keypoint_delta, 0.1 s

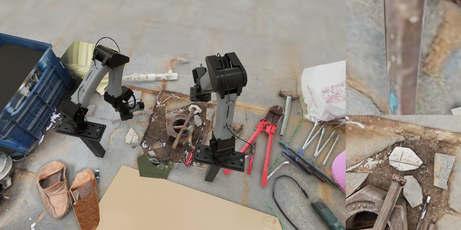R 133 940 669, 2 90 43, 100 0 -5, 39. L -258 1131 664, 19 97 14, 31 8 -95, 18. Camera 1192, 0 86 51, 100 0 0

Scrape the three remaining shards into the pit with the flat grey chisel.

R500500500496500500505500500 L495496492492498532494501494
